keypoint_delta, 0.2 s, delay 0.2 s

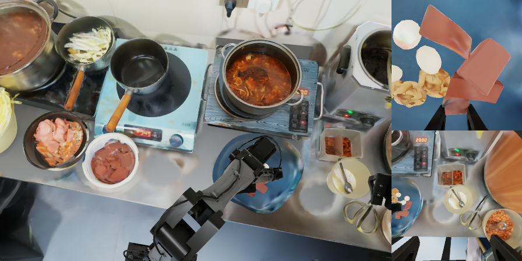R 441 697 112, 9 87 48, 99 -2 -16, 92. L 146 990 168, 12 99 0, 7 -1 -100, 27. Camera 1018, 0 95 32, 100 0 0

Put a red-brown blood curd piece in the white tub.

L500468501500499505500499496
